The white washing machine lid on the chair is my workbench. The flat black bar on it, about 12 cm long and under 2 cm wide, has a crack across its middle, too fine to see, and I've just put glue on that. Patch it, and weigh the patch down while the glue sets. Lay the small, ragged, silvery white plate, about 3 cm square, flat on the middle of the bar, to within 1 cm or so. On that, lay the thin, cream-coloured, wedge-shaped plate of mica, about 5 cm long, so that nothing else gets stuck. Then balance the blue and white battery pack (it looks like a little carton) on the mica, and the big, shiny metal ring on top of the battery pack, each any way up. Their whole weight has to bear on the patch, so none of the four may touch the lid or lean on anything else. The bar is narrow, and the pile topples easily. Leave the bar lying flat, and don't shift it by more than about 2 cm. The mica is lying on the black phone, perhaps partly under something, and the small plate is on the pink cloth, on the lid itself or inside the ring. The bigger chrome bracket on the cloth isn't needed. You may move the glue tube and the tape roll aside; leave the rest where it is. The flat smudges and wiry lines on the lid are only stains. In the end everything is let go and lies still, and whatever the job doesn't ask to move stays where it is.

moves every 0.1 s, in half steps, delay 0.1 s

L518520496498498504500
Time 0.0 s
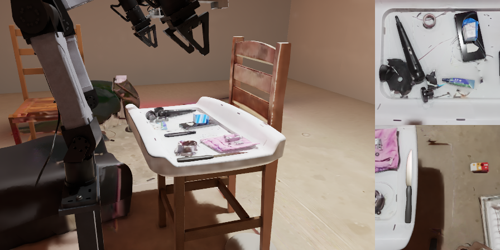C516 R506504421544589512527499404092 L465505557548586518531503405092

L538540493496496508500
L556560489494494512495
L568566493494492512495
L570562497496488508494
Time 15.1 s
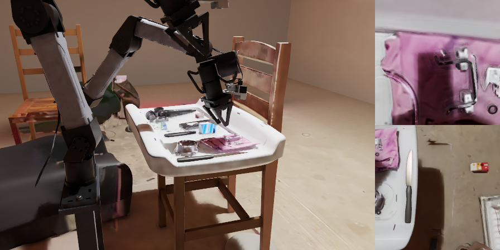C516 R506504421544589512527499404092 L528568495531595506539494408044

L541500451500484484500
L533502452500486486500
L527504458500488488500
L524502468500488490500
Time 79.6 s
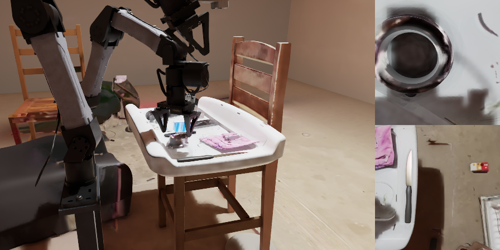C516 R506504421544589512527499404092 L488570479501600502585501447091

L498500520506506498500
L497496540510514494500
L497504554514520490500
L505506558518524486500
L511518546516520486500
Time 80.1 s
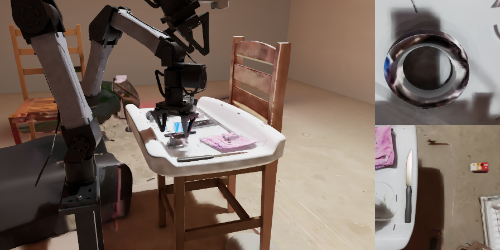C516 R506504421544589512527499404092 L486572484501600505582502443091

L514528534512514488500
L514522522508508490500
L516520514506504490500
L518518508504502490500
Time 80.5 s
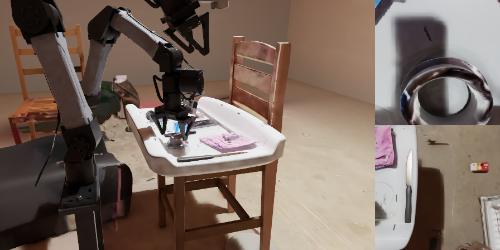C516 R506504421544589512527499404092 L486576489503600509578503438091

L512522508504502494500
L510520508504500496500
L510520508506500496500
L506524508506500498500
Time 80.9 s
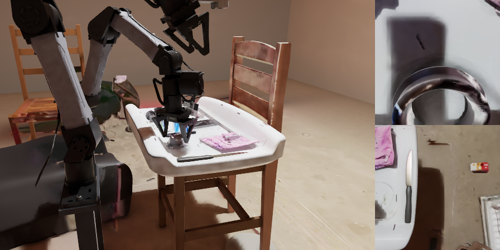C516 R506504421544589512527499404092 L487578489506600508578500437091

L504528508506500498500
L502532508506500500500
L504532508508500500500
L504528508508500500500
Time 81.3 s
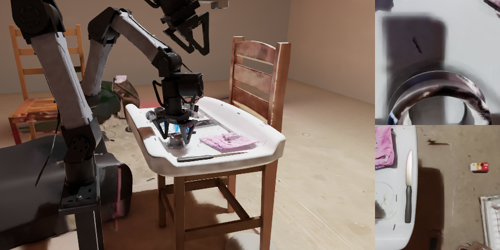C516 R506504421544589512527499404092 L487580489508599507578499437091

L502526508508500502500
L498526510508500502495
L498524510508500504495
L498524510508500504492
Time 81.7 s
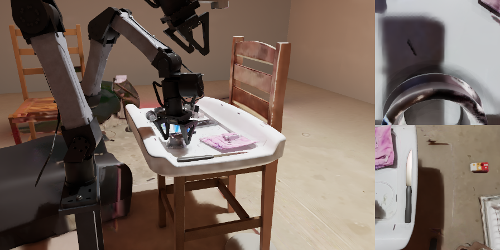C516 R506504421544589512527499404092 L488580489509599507578498437088

L498522510508500504492
L500518508508500502492
L502510506506500500492
L502502502502500500492
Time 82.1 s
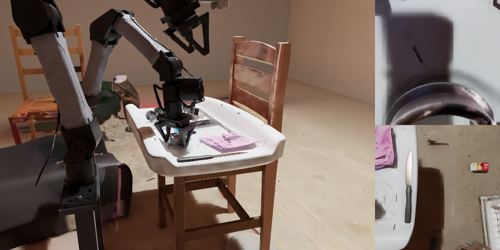C516 R506504421544589512527499404092 L487583490507599510578501437077

L500500500502500500492
L500500500500500500492
L500500500500500500495
L500500500500500500495
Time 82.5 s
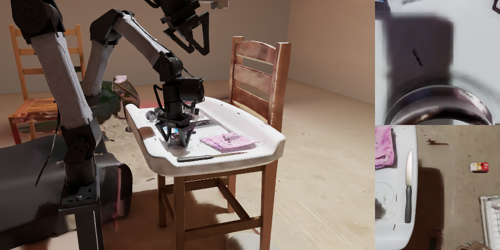C516 R506504421544589512527499404092 L488583490507599510578501437073

L500500500500500500506
hold
hold
hold
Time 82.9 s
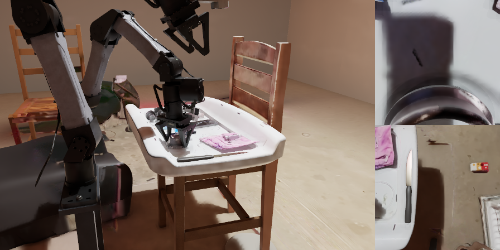C516 R506504421544589512527499404092 L488583490507599510578501437073

L500476500
L500450500
L500414498
L500382498
L496358508
L488344518
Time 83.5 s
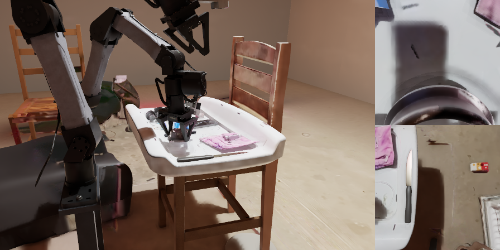C516 R506504421544589512527499404092 L489573490507599511578501437073

L481372550500486500500
L477408578500470502500
L473446576500470504500
L475472574500468502500
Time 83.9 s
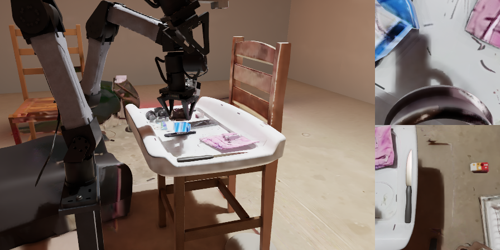C516 R506504421544589512527499404092 L490561496507599511582501442073

L477484562498470500500
L479490560498470498500
L489484544498476494500
L498484530496480492500
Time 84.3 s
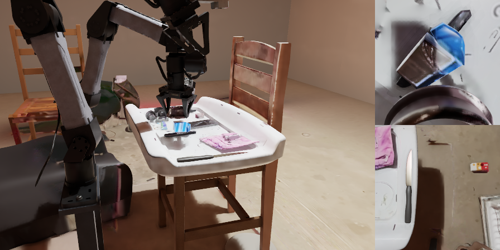C516 R506504421544589512527499404092 L487562506501599513588505454073

L504486520496484490500
L504488520496484488500
L504488516496486490500
L504486512496490490500
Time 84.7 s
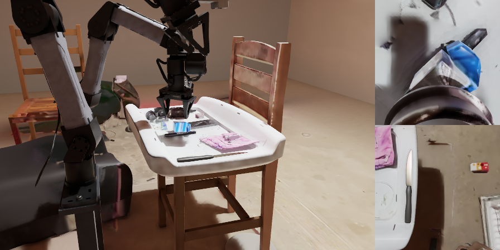C516 R506504421544589512527499404092 L487564510500599514591506459073

L508486508496492488500
L506490508496494490500
L506494508496494490500
L508494506496494490500
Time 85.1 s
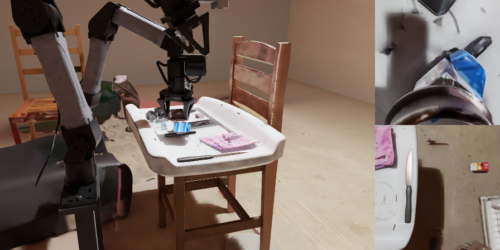C516 R506504421544589512527499404092 L487566511500599514592505461073

L506490504496496490500
L506486502496496492500
L504484502496496492500
L504482502496496492500
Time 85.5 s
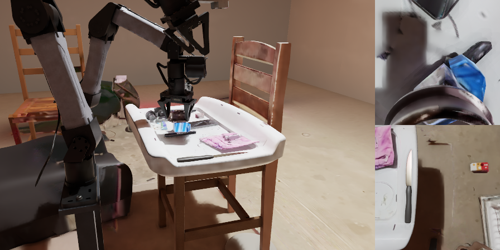C516 R506504421544589512527499404092 L487567512501599513592504461073

L502482500496496494500
L502482500496496494500
L500482500496498494500
L500484498496498494500
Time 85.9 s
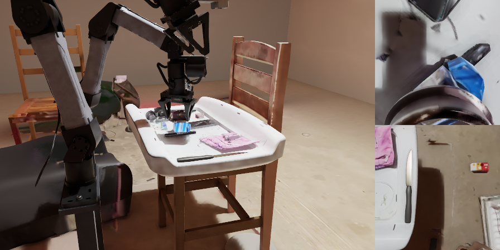C516 R506504421544589512527499404092 L488567512502599513592503462073

L500488496
L502494496
L500502496
L500502496
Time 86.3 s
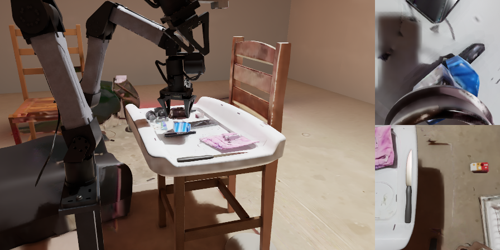C516 R506504421544589512527499404092 L488565513505599513593500462073

L500502496
hold
hold
hold
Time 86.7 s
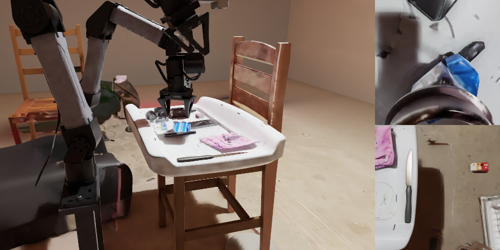C516 R506504421544589512527499404092 L488565512505599512593500462073

L502508502
L504514504
L504516506
L504520506
L506522506
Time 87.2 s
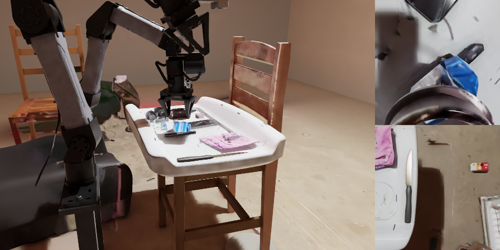C516 R506504421544589512527499404092 L488566513505599511593499463073

L504524504
L502526504
L500528502502502506500
L500526502502502506500
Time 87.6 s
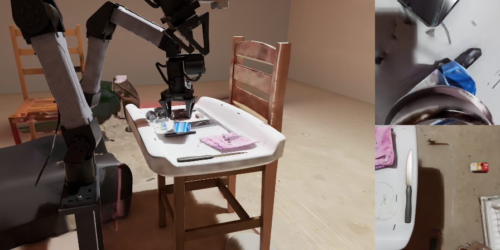C516 R506504421544589512527499404092 L489567513507599511593498464073

L500524502502504506500
L498524502502504506500
L496524502502502508500
L496524502502502508500
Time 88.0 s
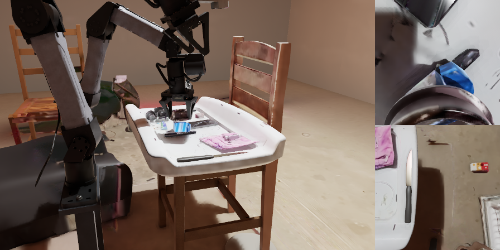C516 R506504421544589512527499404092 L489567513507599511593497464073

L496522502502502508500
L498518502502502506500
L500508502
hold
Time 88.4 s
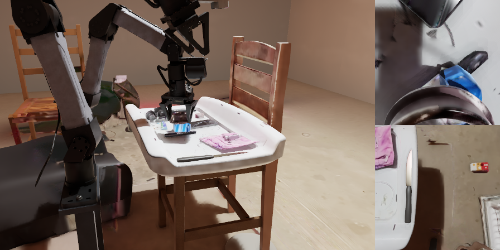C516 R506504421544589512527499404092 L489570513504599512593500464073

hold
hold
L500500500500502500520
L500500500500502500520
L500500500500502500512
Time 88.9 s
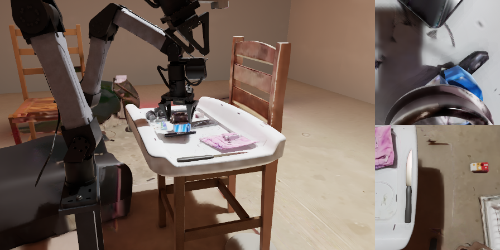C516 R506504421544589512527499404092 L489570513504599512593500463086

hold
hold
hold
L500488500
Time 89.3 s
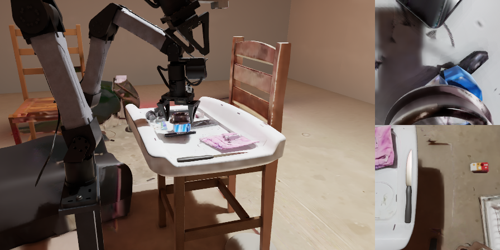C516 R506504421544589512527499404092 L489570513504599512593500462092

L500478500
L500464500
L500450500
L494428500
L486412502
L460404505
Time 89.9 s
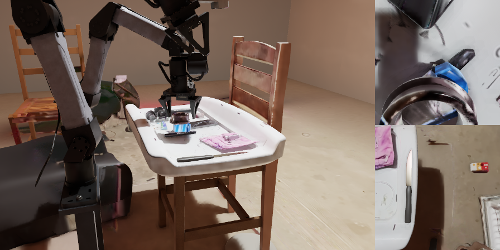C516 R506504421544589512527499404092 L491564513505599512593499462092

L436402507
L422412509
L422426507
L438454505
